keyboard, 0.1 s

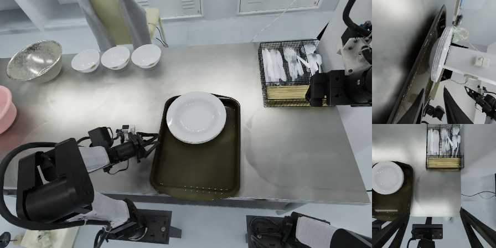R 273 397 282, 3 88 48, 100 0 -7, 90. L -196 646 321, 80 33 50, 19 -93 32, 32. Camera 713, -11 86 50, 99 13 0

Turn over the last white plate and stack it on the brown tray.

L> a1 r15 s1 z18
